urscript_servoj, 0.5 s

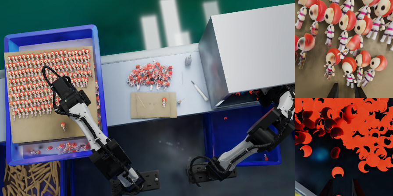R joints -53 121 82 -48 -32 -86, 311 -427 30, 45 29 -84, 55 -83 1, 26. L joints 28 104 87 -58 0 1, 349 351 129, 21 11 -97, 45 -89 0, 22. Camera 29 110 1413, 23 -3 -97, -15 -99 0
servoj([-0.9179, 2.1127, 1.4355, -0.8397, -0.5628, -1.4961]) # right
rq_move(183) # right
servoj([0.4934, 1.8226, 1.5100, -1.0165, 0.0029, 0.0240]) # left
rq_move(194) # left

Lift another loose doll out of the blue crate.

servoj([-0.9086, 2.1267, 1.4333, -0.8410, -0.6079, -1.4907]) # right
rq_move(186) # right
servoj([0.4971, 1.8250, 1.5084, -1.0098, 0.0088, 0.0261]) # left
rq_move(195) # left
